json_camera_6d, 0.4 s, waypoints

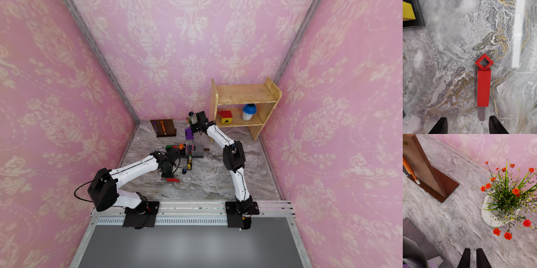R -69 -60 958, -50 -5 86, 76 -51 41, 8. L -201 265 824, 3 56 83, -10 83 -56, 44. Camera 898, 0 -62 -79
{"right": {"position": [-0.069, -0.060, 0.958], "rotation": [-0.417, -0.861, -0.290, 0.757, -0.506, 0.413], "gripper": 0.008}, "left": {"position": [-0.201, 0.265, 0.824], "rotation": [0.995, 0.060, -0.082, -0.096, 0.825, -0.557], "gripper": 0.044}}

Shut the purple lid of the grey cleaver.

{"right": {"position": [-0.069, -0.060, 0.958], "rotation": [-0.413, -0.861, -0.296, 0.758, -0.506, 0.412], "gripper": 0.007}, "left": {"position": [-0.212, 0.292, 0.825], "rotation": [0.995, 0.078, -0.054, -0.095, 0.778, -0.621], "gripper": 0.044}}
